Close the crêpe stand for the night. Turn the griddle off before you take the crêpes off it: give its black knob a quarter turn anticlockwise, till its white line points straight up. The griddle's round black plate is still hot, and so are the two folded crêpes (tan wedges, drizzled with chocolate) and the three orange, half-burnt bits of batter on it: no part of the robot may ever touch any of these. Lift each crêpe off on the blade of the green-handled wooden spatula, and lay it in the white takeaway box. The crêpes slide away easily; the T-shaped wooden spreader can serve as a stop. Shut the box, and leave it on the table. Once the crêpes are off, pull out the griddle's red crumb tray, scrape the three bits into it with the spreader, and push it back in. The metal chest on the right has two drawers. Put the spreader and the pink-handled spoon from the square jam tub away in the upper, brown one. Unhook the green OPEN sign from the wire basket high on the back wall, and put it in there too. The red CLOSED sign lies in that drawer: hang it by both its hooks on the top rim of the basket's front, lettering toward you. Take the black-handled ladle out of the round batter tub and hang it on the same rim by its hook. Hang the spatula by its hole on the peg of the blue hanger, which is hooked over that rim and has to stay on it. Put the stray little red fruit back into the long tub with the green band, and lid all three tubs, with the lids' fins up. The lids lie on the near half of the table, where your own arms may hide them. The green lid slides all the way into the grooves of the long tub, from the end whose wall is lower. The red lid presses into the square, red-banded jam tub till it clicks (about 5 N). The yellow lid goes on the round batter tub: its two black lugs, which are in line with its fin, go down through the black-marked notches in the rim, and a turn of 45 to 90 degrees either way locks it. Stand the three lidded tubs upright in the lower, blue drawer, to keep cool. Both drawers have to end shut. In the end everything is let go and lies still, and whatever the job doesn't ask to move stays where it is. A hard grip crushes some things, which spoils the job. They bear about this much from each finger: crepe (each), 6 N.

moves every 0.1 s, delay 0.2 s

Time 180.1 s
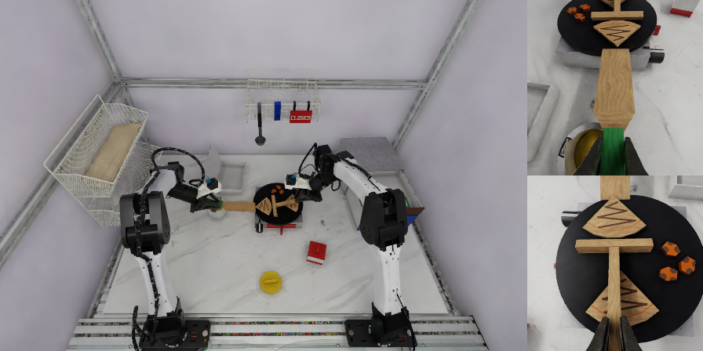C550 R530701388442582494492501600012 L457701383579561505508499400018

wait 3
L503500500
L506502500
L511504501
L514505501
L516505502
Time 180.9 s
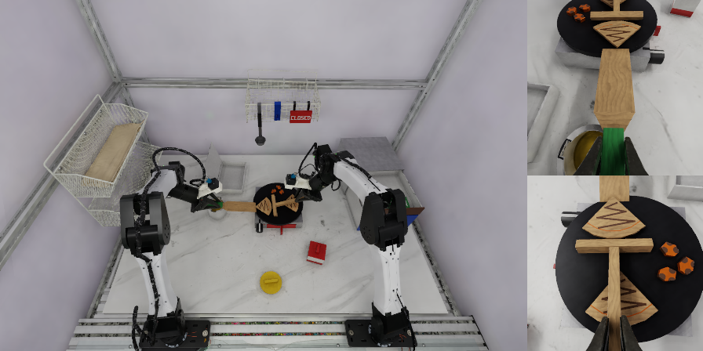C550 R530701389442582495492501600012 L458701383578562506508499400018

L516504503
L516504504
L515504503
L511504503
L509504503
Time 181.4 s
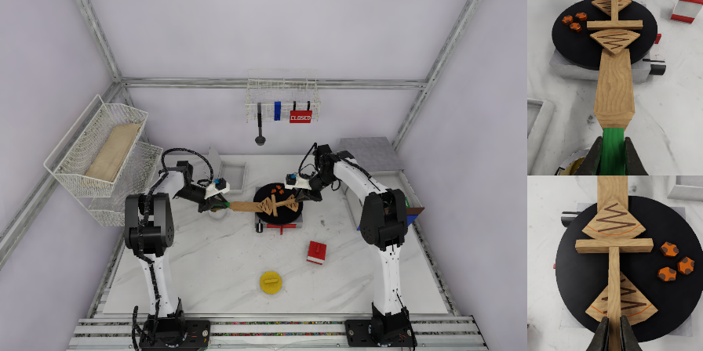C550 R530701389442582495492501600012 L466701383579561505507499400018

L507503503
L506503503
L506503502
L506502502
L506502502
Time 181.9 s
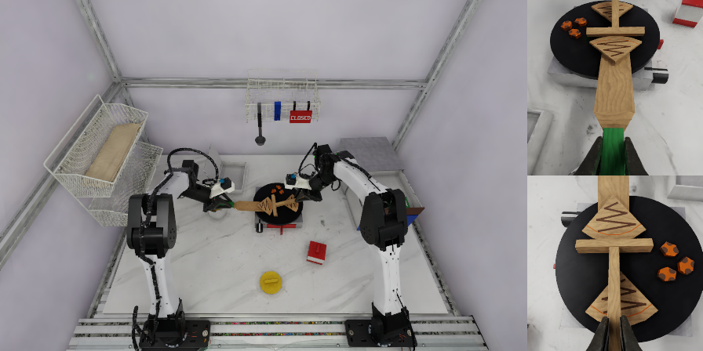C550 R530701389442582495492501600012 L469701383579562505508499400018

L507501501
L505501501
L503502501
L501502501
L500502501
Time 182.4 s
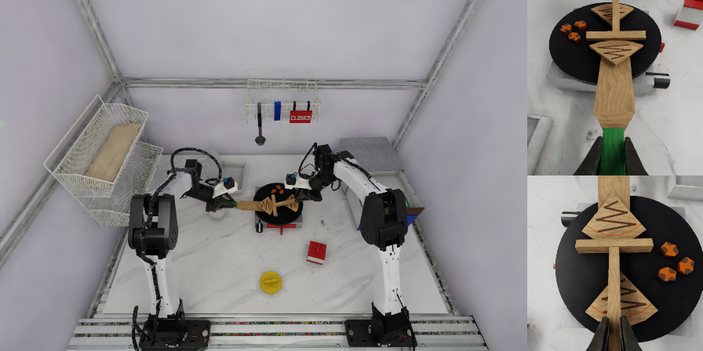C550 R530701389442582495492501600012 L471701384578562505508499400018

L500502501
L500502501
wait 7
R508494500500500501490
R517489501
R521479500500500505490
R526471501500500508490
R517475499500500508490
R506479496500499507490
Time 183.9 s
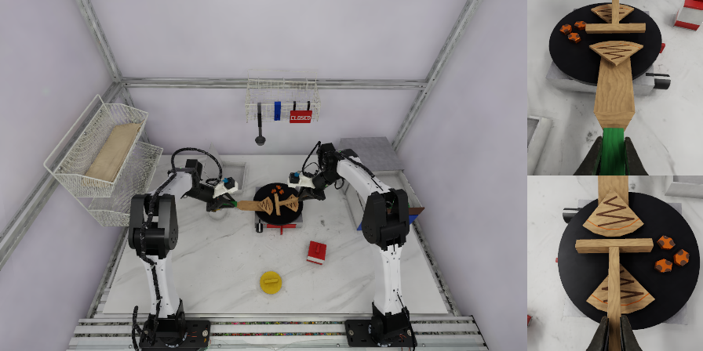C550 R536699390442581495493501600012 L471701384578562506508499400018

R497486493500498505490
R493487493500497505490
R494487495501498504490 L498493500500500495490
R494487495501498504490 L497485500501500490490
R495489496501498504490 L493477503502496487490
